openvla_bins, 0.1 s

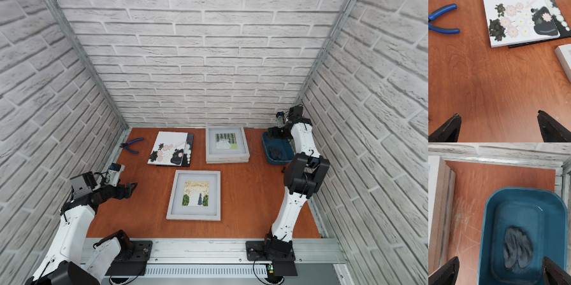R 354 -40 869, -8 15 99, 100 -5 8, 91. L -416 192 713, 14 -9 99, 98 17 -12, 83. Camera 802, 1 -63 -78

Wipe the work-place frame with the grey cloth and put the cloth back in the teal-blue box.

129 125 129 129 128 127 247 128 128 128 128 128 128 223
